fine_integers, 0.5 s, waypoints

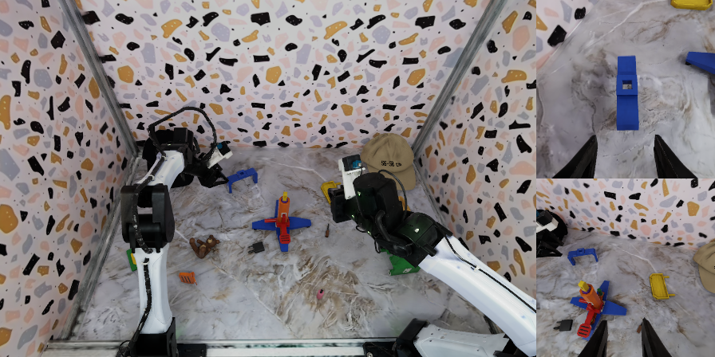R 310 -124 296, 85 23 -48, 27 -96 1, 29. L 533 200 103, 33 -63 -71, -89 -46 -1, 52. Camera -139 70 867, 65 -3 -76, -2 -100 3
31028,-12361,29607,-25742,-3594,-15265,2915,53296,19994,10336,22079,-13490,9205,5172

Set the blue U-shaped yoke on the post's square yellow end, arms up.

31022,-12364,29610,-25742,-3592,-15266,2964,54833,16413,6915,22077,-13480,9147,5140
